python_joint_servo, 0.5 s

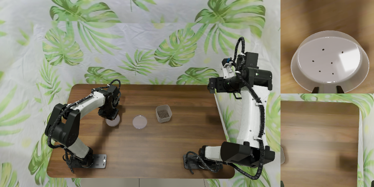R joints -12 78 98 -83 -7 -12, 282 -351 307, 47 2 -88, 3 -100 -1, 94. L joints -24 94 58 -57 0 -3, 236 205 48, -5 2 -100, -35 -94 0, 18. Camera -143 8 919, 54 2 -84, 1 -100 -2
right.servo_j([-0.216, 1.358, 1.713, -1.446, -0.123, -0.210])
right.gripper.move(0.094)
left.servo_j([-0.416, 1.634, 1.008, -0.996, 0.003, -0.060])
left.gripper.move(0.018)

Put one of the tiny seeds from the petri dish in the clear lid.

left.servo_j([-0.428, 1.649, 0.996, -0.928, 0.000, -0.079])
left.gripper.move(0.017)
